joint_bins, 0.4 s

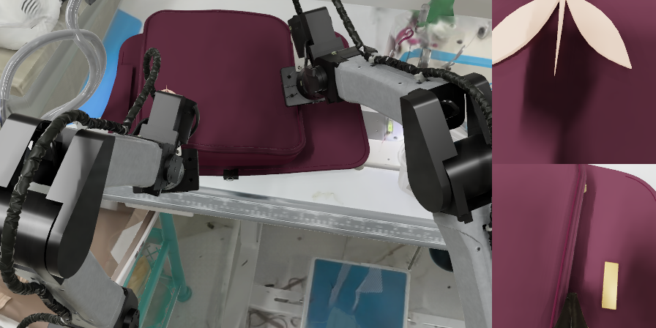R joints 33 137 105 -21 8 9, 517 52 37, 59 21 -78, 35 -93 2, 0. L joints -7 85 31 -7 -11 -17, 307 247 15, 50 13 -86, 24 -97 -1, 25. Camera -211 28 821, 57 10 -82, 17 -99 0

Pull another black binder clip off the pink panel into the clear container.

124 152 172 108 126 126 0 62 156 160 75 86 6 52
